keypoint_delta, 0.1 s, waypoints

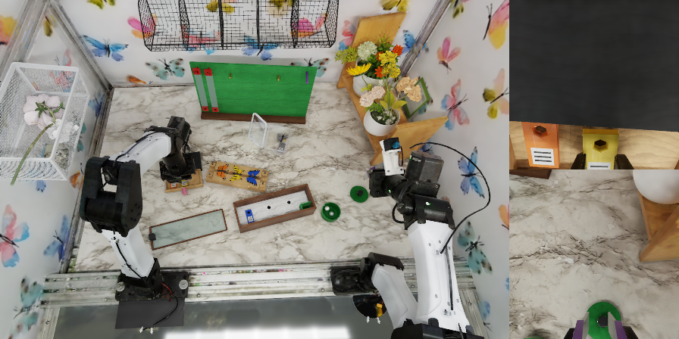R 332 726 360, -8 71 70, 99 0 11, 31. L -236 877 409, 0 100 -3, 97 1 24, 19. Camera 901, 0 89 45, 100 0 0

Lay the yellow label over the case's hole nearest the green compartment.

R500500500504500500495500500 L518436497498500504506501506
